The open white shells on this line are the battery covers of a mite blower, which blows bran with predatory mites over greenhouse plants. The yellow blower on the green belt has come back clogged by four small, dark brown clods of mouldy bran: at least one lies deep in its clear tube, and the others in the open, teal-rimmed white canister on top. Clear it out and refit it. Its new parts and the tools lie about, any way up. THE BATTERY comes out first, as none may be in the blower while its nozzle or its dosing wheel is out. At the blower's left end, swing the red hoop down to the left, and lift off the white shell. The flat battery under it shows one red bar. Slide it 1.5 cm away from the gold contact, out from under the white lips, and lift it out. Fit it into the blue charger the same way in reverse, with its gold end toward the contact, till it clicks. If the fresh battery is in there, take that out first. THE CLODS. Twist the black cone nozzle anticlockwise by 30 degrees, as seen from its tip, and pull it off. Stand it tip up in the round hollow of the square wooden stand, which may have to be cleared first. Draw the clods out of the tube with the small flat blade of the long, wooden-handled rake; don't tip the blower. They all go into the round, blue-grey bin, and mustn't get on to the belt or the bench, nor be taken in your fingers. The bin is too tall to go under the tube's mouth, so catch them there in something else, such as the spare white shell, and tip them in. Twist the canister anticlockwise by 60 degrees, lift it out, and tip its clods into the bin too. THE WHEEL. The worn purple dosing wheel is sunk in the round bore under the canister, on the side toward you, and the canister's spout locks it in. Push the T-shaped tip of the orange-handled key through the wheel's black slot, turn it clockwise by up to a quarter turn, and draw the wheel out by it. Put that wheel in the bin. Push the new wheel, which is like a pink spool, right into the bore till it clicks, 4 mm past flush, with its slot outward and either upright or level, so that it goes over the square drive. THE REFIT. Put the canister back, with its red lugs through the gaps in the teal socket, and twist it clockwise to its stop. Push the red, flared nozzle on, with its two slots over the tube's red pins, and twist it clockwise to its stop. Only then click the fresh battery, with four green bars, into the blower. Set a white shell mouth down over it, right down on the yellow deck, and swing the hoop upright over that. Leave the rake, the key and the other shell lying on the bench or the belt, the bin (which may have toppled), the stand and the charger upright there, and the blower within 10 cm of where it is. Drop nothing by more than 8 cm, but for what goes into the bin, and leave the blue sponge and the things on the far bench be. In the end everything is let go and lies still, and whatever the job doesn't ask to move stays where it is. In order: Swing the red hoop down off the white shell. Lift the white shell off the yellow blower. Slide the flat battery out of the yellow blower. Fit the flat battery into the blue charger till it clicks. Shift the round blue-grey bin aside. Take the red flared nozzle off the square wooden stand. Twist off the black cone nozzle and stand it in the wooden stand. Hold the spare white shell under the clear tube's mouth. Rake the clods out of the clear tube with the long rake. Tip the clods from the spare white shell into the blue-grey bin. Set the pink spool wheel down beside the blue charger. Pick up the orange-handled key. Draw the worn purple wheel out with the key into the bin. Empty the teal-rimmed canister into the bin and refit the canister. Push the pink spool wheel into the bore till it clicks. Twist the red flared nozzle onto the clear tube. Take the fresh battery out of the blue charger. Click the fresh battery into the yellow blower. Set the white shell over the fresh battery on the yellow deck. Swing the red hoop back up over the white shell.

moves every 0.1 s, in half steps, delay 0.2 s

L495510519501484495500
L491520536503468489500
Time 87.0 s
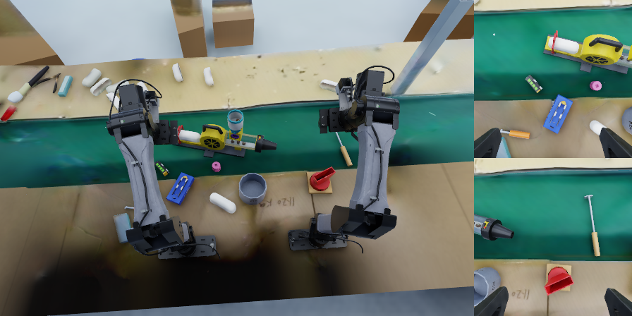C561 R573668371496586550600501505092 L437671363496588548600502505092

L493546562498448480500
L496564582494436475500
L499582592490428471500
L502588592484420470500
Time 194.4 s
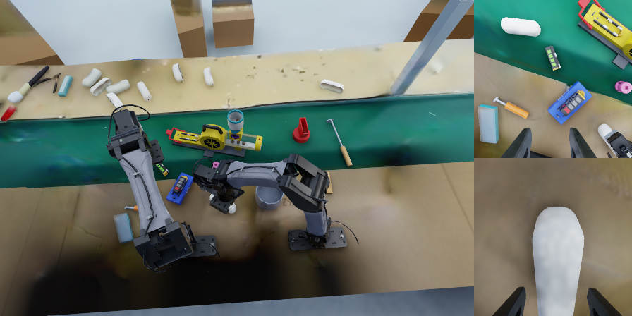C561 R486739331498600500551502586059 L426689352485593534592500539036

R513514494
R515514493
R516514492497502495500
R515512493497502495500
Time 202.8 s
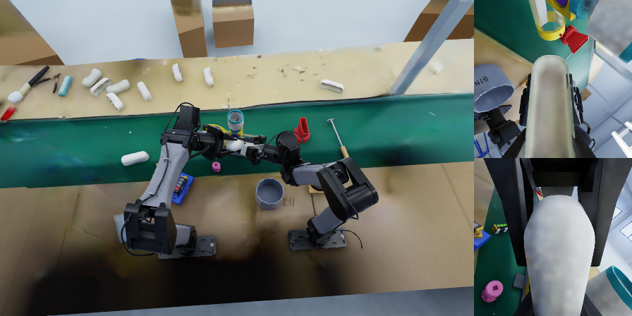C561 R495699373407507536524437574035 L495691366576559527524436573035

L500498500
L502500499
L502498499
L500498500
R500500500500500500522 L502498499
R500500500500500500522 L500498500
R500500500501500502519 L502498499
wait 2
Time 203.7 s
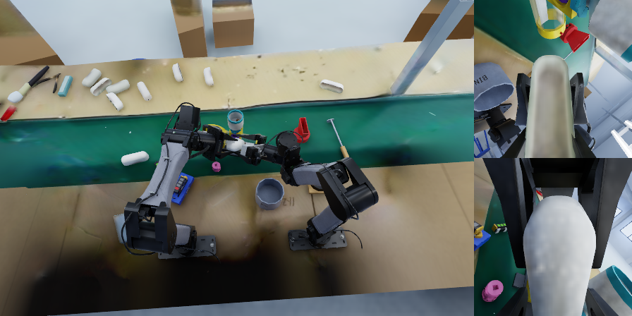C561 R495700373407507536524437574055 L495691366577559525524436573035

hold
R514500489500496500500
R530504477499492498500
R550504470499492498500
R557502466497494499500
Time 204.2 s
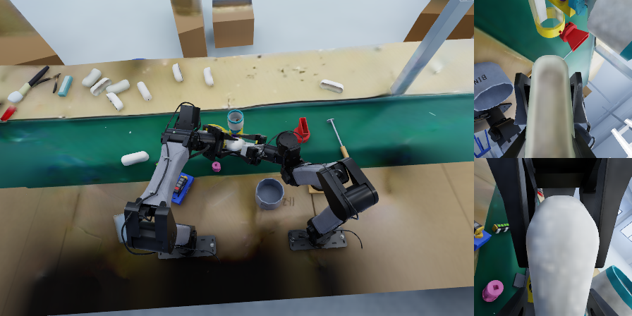C561 R496700373407507536524437574055 L495691366577558525524436573035

R556516469488498496500
R553530475480500494500
R567552488462512488500 L502506508514504512490
R582572497447524485500 L504510514530510522490
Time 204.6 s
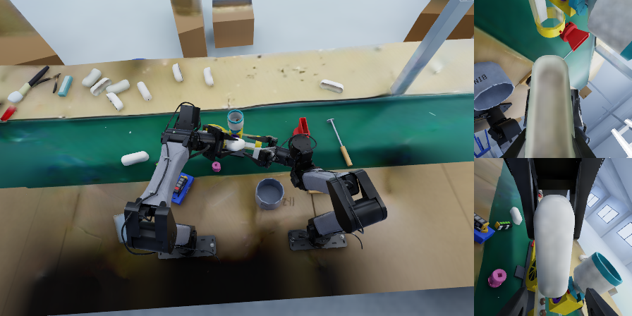C561 R505698369407505537525436573055 L495691366577558525524436573035

R605584504436538483500 L517514520548520534490
R617592509427546483500 L526512524562528542490
R625598514425552484500 L534510533574532546490
R627596517425554484500 L535506539582532547490
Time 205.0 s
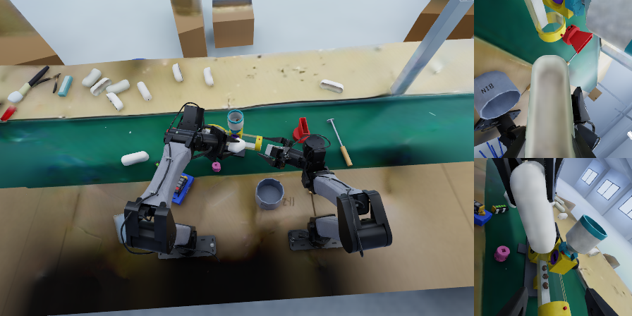C561 R517701371413514547532445577055 L496693366574562526533434567035

R628584519430556484500 L537506546585530544490
R631566519434556484500 L539508549585530544490
R634562513436554483500 L543512551585528544490
R639566505431554483500 L549510554587528543490
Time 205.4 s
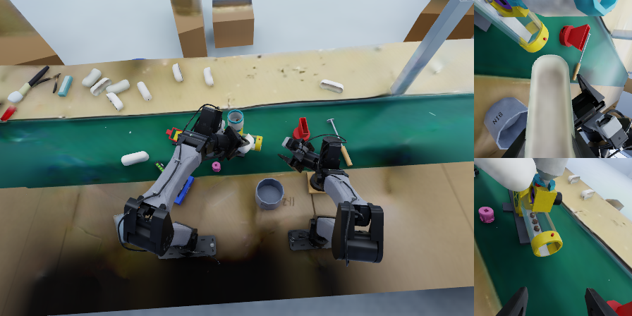C561 R541713376434539564556469577055 L505695368565568533561427530035

R643572493428554485500 L556522558588528541490
R643570482426554486500 L562532561586528542490
R647568472426552489492 L566546563586526542490
R647564465427552490492 L571546564589526542490
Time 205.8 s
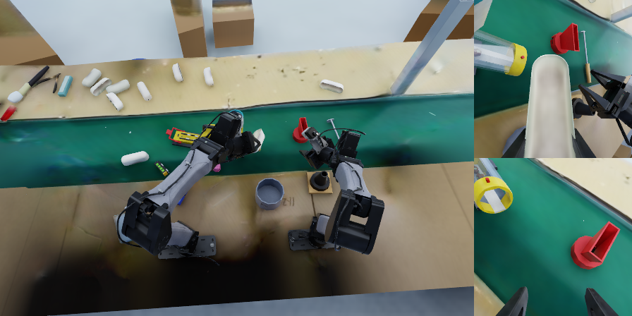C561 R561718381456559568574481565055 L513697370560567544576435495035

R648562460427552490492 L559564567589522542490
R645560455429550491500 L547578570589518542490
R633554457436546494495 L524596567578512540490
R621550460442542497500 L512600563568510539490
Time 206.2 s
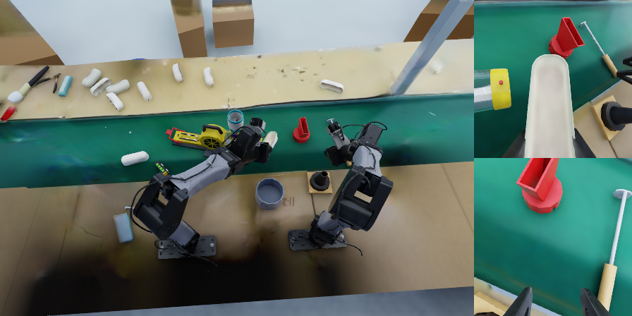C561 R590726381481582554591493542046 L525713375554564555584466458035

R586540469456532501500 L505578551552506525490
R562530479467524503500 L502556538538502512490
R529522478477514504500 L497542525525498503490
R509518480481510507500 L491544520514496501490
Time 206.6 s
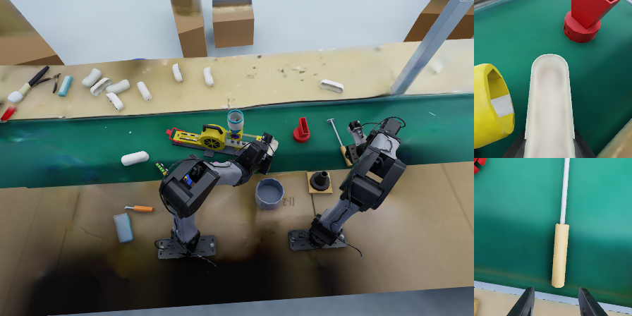C561 R610732380495592539597495524043 L526735380545564563584495445035

R498516478484506508500 L489530513511494498490
R495514480486506508500 L490512511510494497490
R496514481486504508500 L492496510510494494490
R494514483486504508500 L493492511510494494490
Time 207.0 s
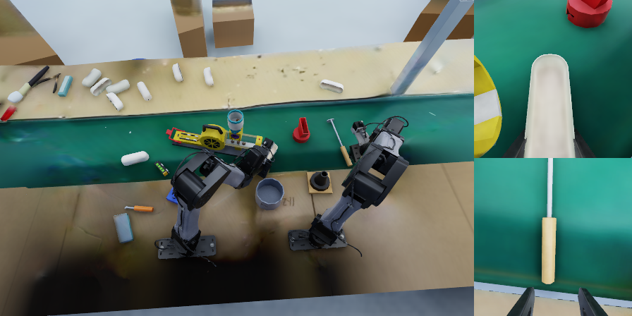C561 R613732379497593536598495521043 L526743381544564564583499444035

R495512484488504507500 L492494510510494494490
R497508488491504505500 L491496508509494495490
R498502492 L492496510510494497490
L495492510507496496490
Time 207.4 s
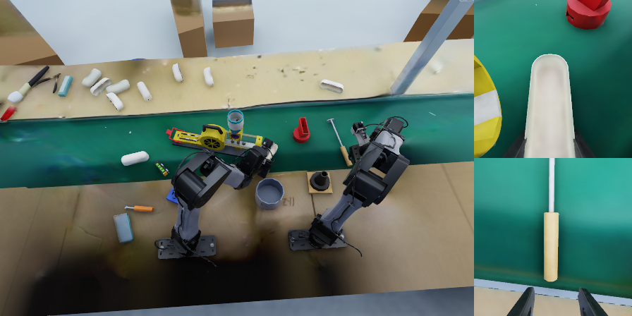C561 R613734378495595532598498520043 L526743381544562564583499444035

L499492510505496497490
L499494505
L498498504
hold
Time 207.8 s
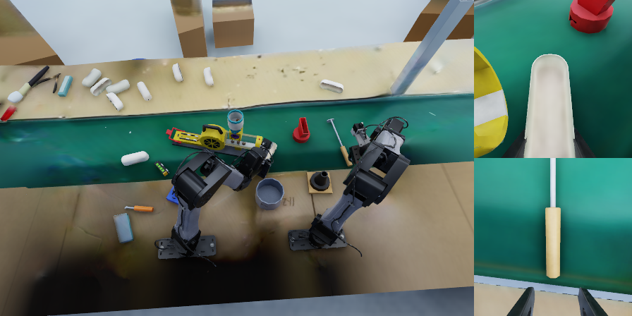C561 R612734377495595530598500519043 L525742382544560567583500445035

hold
L497504499
L499504498
L499504498
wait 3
R504514514505500497500
R508528528509500495500
R502550531507500496500
R498564532507500496500
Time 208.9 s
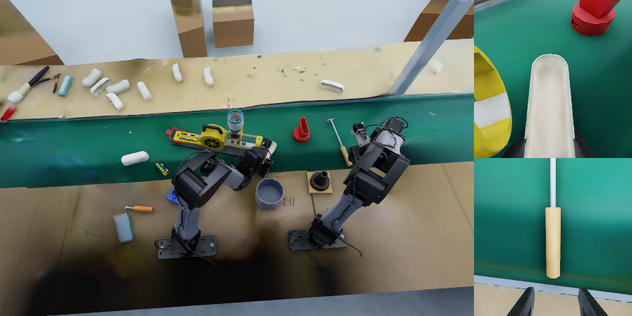C561 R613735377495595530598500519043 L525742383544559568584500446035

R485570518502498499500
R478570506497496502500
R483546503
R488528500
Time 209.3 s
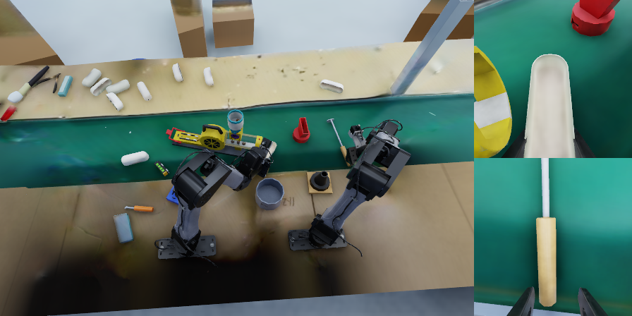C561 R613742380495595531598499518043 L525742383544559568584500446035

R491514501
R490512499
R489512497
R488512496
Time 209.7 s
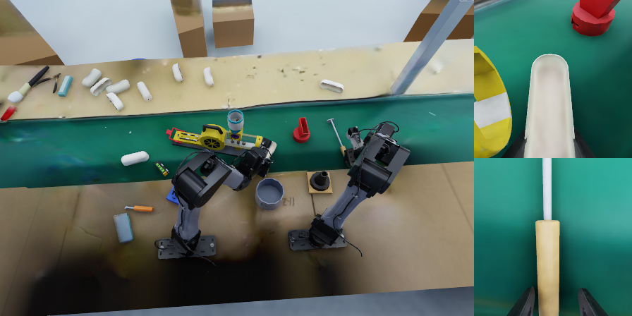C561 R613746381494595530598500519043 L525742383544559568584500446035

R491508496
R495504499
hold
hold
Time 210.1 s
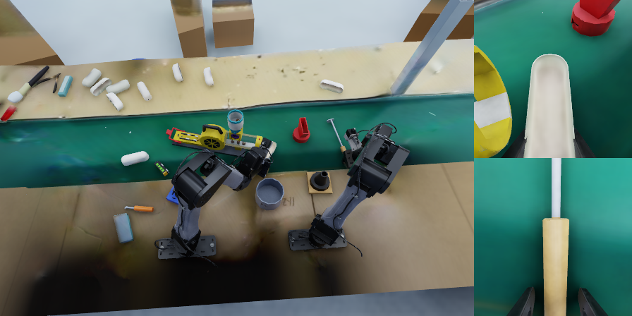C561 R611748380494595529598500519043 L525742383544559568584500446035

hold
hold
R500498500502500499460
R500498500502500499460
R500496500500500500482
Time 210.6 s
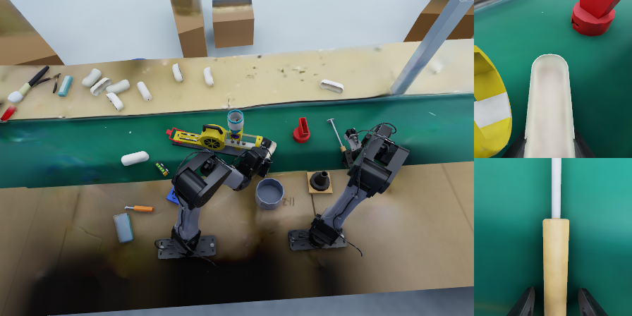C561 R611748381494595530598500519042 L525742383544559568584500446035

R501496497499500498484
R501496497499500498484
R502496499500500500484
R502496499
R502496499
R502496499
R502496499
R502496499
R501496497
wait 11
